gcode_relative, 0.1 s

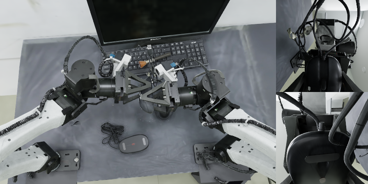R 151 -31 225, -5 100 -1, -1 -1 -100, 61. L 187 -31 225, -1 -99 -14, 2 -14 99, 58. Camera -16 -2 821, 31 -1 -95, -5 -100 0

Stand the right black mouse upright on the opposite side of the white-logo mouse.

T1 G91 G1 X0.0 Y0.0 Z0.0 A0.0 B0.0 C0.0 S51.2
T2 G91 G1 X0.0 Y0.0 Z0.0 A0.0 B0.0 C0.0 S48.5
